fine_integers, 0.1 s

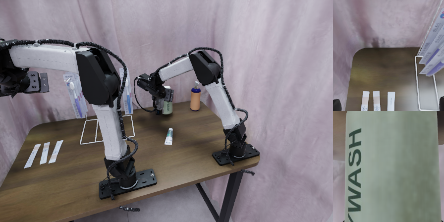R 443 -63 102, 61 -54 -58, 63 77 -5, 70. L 279 507 300, 83 1 -56, 0 -100 -2, 94. Camera -458 237 559, 82 -27 -50, -32 -95 0
44255,-6255,10179,7188,21035,-4335,7030,27866,50692,30038,-27548,220,-14699,9400

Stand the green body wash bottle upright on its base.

44724,-6749,13097,7304,19958,-4279,2891,27865,50682,30053,-27547,222,-14705,9400
